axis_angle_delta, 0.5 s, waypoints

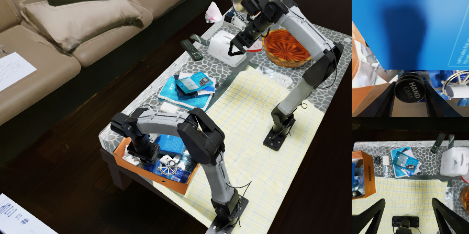R 274 -265 312, 48 3 -88, 2 -100 -2, 92. L 357 221 69, 1 -14 -99, -99 -14 1, 54. Camera -95 683 1060, 37 -53 -76, -82 -57 0

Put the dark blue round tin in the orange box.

right position: 0.0 0.0 0.0
left position: -0.3 -0.4 -0.5; rotation: -1.00 0.03 0.08 1.6; gripper: 6.4
